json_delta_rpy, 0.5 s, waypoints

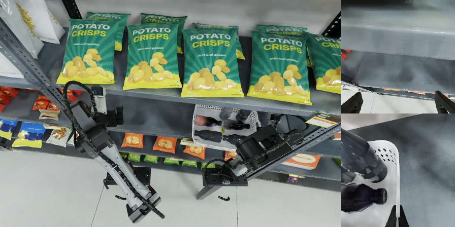R 229 -425 73, 79 3 -61, -12 -97 -20, 3. L 191 271 322, 84 -2 -55, -1 -100 2, 93. Camera -182 32 928, 50 0 -86, 1 -100 0

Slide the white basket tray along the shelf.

{"right": {"position": {"x": -8.5, "y": -12.1, "z": 2.9}, "rotation": {"roll": 0.9, "pitch": -0.7, "yaw": 0.8}, "grip": 0.00}, "left": {"position": {"x": 0.0, "y": 0.0, "z": 0.1}}}
